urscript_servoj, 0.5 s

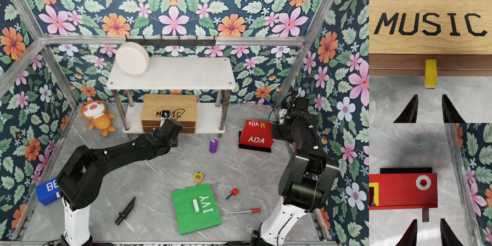R joints -21 104 88 -46 -5 -9, 423 -458 148, 44 -10 -89, -19 -98 1, 31. L joints -41 113 82 -15 -29 -29, 442 23 127, 77 -3 -64, -3 -100 1, 33. Camera -130 -44 883, 64 -1 -76, 0 -100 1
servoj([-0.3695, 1.8203, 1.5348, -0.8100, -0.0793, -0.1589]) # right
rq_move(172) # right
servoj([-0.7175, 1.9725, 1.4244, -0.2655, -0.5019, -0.4975]) # left
rq_move(165) # left

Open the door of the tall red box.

servoj([-0.3648, 1.8933, 1.5293, -0.7637, -0.0918, -0.1672]) # right
rq_move(169) # right
servoj([-0.7175, 1.9725, 1.4244, -0.2689, -0.5019, -0.4975]) # left
rq_move(164) # left
